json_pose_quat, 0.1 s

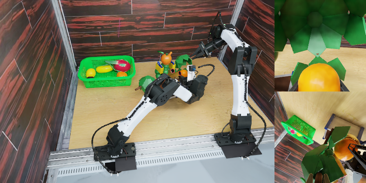R 456 -203 218, 12 77 -63, -84 -26 -47, 14. L 394 -139 132, 99 13 -4, 13 -99 0, 52. Camera -462 256 835, 72 -9 -68, -12 -99 0
{"right": {"position": [0.456, -0.203, 0.218], "rotation": [0.399, -0.776, 0.461, 0.162], "gripper": 0.014}, "left": {"position": [0.394, -0.139, 0.132], "rotation": [0.048, -0.719, -0.046, -0.692], "gripper": 0.052}}

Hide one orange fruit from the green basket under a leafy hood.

{"right": {"gripper": 0.013}, "left": {"position": [0.397, -0.143, 0.128], "rotation": [0.037, -0.718, -0.042, -0.693], "gripper": 0.041}}
